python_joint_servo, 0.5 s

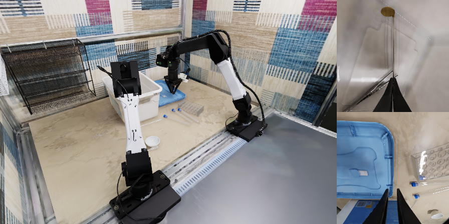R joints 17 124 106 -71 0 113, 402 -179 84, 0 1 -100, -99 10 0, 19. L joints -26 139 119 -47 6 -45, 495 41 43, 28 -26 -93, 25 -91 33, 2. Camera -327 460 564, 65 -54 -54, -64 -77 0
right.servo_j([0.294, 2.156, 1.848, -1.245, -0.006, 1.972])
right.gripper.move(0.019)
left.servo_j([-0.451, 2.421, 2.070, -0.820, 0.100, -0.785])
left.gripper.move(0.002)

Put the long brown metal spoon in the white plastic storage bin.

right.servo_j([0.294, 2.156, 1.848, -1.245, -0.006, 1.971])
right.gripper.move(0.018)
left.servo_j([-0.450, 2.434, 2.063, -0.799, 0.118, -0.768])
left.gripper.move(0.016)
